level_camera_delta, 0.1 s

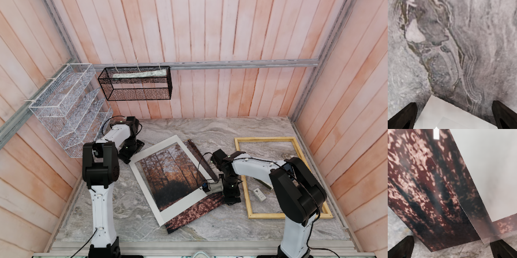R 125 817 387, 1 100 -1, -8 1 100, 87. L -351 817 602, -21 97 10, 44 0 90, 88. Camera 828, -2 72 70, 100 3 0

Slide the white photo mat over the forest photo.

R483507508500502504501 L526517486486502480501
